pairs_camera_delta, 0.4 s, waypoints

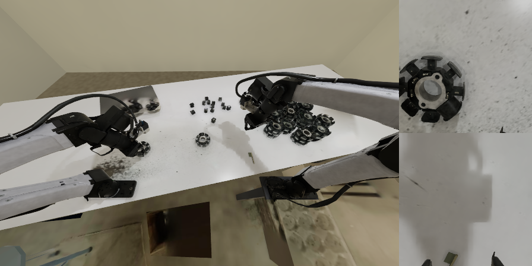R 252 -32 553, -5 44 90, 90 -37 23, 43. L -286 71 524, 13 36 92, 82 49 -30, 46. Camera 573, -1 -54 -84

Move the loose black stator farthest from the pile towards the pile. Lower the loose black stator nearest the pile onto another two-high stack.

R: position x=-168 y=-1 z=+21 rotation rx=+1.1 ry=-16.0 rz=-24.1 grip=-1 | L: position x=-11 y=+6 z=+15 rotation rx=-0.9 ry=+1.7 rz=+1.9 grip=+1
